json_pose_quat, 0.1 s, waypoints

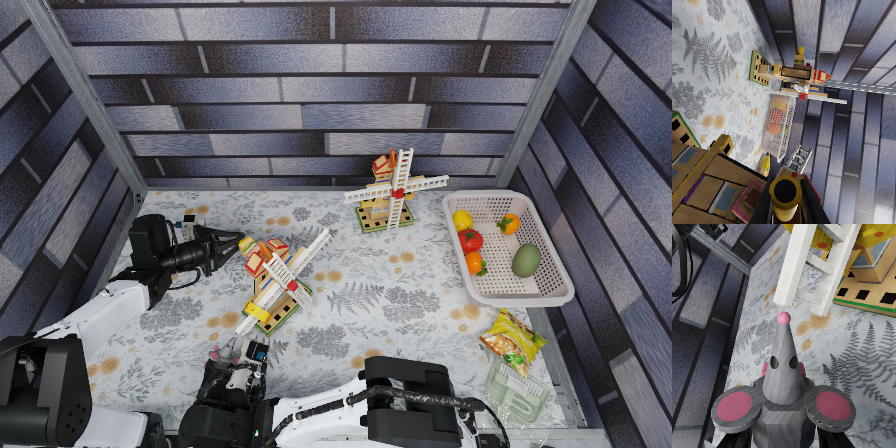R 137 173 113, 80 46 -39, 5 -70 -72, 41. L 383 157 208, 54 -80 -25, 20 -17 97, 18. Camera -120 -59 874, 64 0 -77, 0 -100 0
{"right": {"position": [0.137, 0.173, 0.113], "rotation": [0.359, -0.820, 0.155, -0.418], "gripper": 0.041}, "left": {"position": [0.383, 0.157, 0.208], "rotation": [0.591, 0.748, 0.257, 0.158], "gripper": 0.018}}

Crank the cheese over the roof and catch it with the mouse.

{"right": {"position": [0.141, 0.167, 0.091], "rotation": [0.336, -0.821, 0.136, -0.441], "gripper": 0.000}, "left": {"position": [0.381, 0.159, 0.208], "rotation": [0.591, 0.748, 0.258, 0.157], "gripper": 0.000}}
